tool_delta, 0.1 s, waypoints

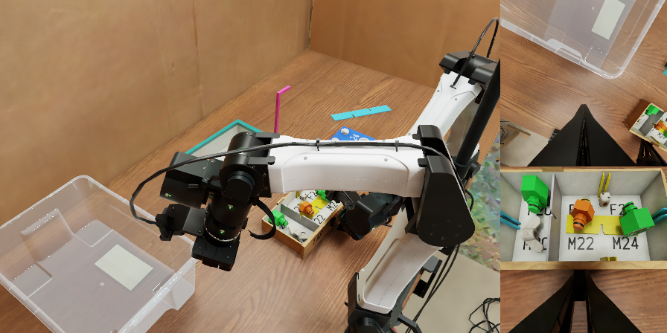R 214 753 633, -41 84 35, 65 0 76, 12. L -71 579 411, -26 96 6, 18 -2 98, 0. Camera 779, 0 66 75, 100 0 0

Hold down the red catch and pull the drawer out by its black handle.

R505503502499503500488 L502497497501501501500
